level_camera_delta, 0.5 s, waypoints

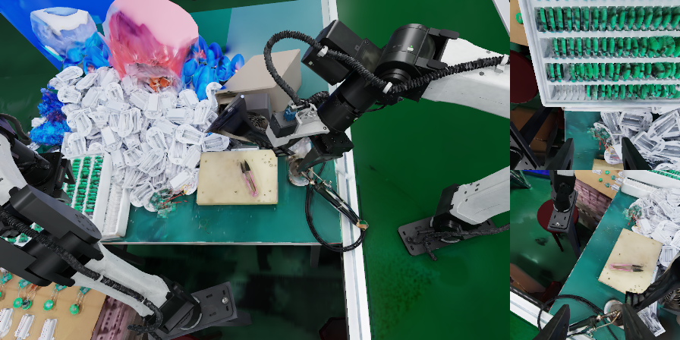R -2 492 279, -65 72 -23, -41 -7 91, 50. L -527 580 281, -6 100 0, -6 0 100, 44. Camera 755, -14 88 46, 99 15 0

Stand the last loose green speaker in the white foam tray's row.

done
